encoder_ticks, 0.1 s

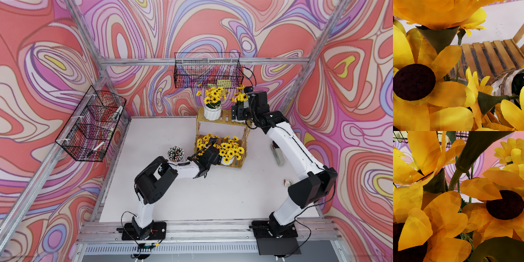R joints 20 97 104 -40 11 7, 473 -172 344, 83 9 -55, 11 -99 0, 93. L joints -49 112 63 13 -25 -17, 389 -30 89, 80 -27 -54, -32 -95 0, 93. Camera -115 60 897, 63 -1 -77, -1 -100 0
2270,3157,3231,1590,2176,2127,93,1488,3327,2764,2199,1766,1857,93

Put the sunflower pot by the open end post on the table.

2258,3193,3270,1601,2158,2112,93,1503,3353,2798,2181,1786,1872,93
